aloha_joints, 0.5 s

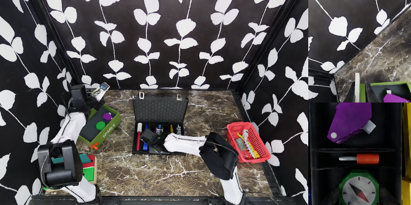R joints 57 118 79 -37 21 55, 285 13 21, 41 -2 -91, -4 -100 1, 50. L joints 9 93 70 -6 21 45, 485 328 229, 86 -22 -46, -45 -75 -48, 13. Camera -114 51 893, 64 -1 -77, 0 -100 1
[0.164, 1.621, 1.219, -0.107, 0.370, 0.784, 0.15, 1.001, 2.067, 1.378, -0.651, 0.360, 0.964, 0.55]

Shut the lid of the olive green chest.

[-0.033, 1.529, 0.823, 0.353, 0.092, 1.105, 0.14, 1.002, 2.067, 1.378, -0.651, 0.360, 0.964, 0.11]
